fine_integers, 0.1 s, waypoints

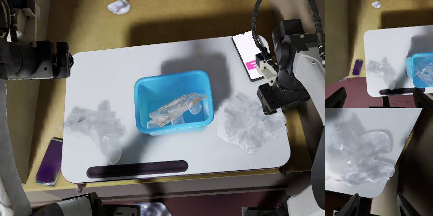R 273 -213 88, -5 0 -100, 37 -93 -2, 55. L 284 277 313, 48 0 -88, 1 -100 1, 93. Camera -37 -19 862, 37 10 -92, 3 -99 -10
27278,-21307,8838,-30769,-5956,780,5543,28416,27680,31303,30392,268,7680,9320

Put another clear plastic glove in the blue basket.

27202,-22930,7502,-31087,-4455,163,5582,28411,27677,31308,30389,268,7680,9320
